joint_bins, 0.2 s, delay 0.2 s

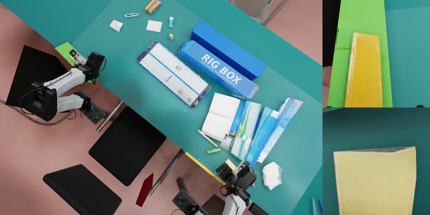R joints -1 82 44 -39 1 4, 265 -408 34, 22 -2 -98, -10 -100 -1, 93. L joints 16 69 25 -26 -46 -63, 167 574 56, 3 76 -65, 100 -5 -1, 75. Camera 160 -37 1091, 11 11 -99, 68 -73 -1

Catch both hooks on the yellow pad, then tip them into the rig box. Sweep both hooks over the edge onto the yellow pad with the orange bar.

127 130 126 131 128 128 255 129 125 124 129 128 129 201
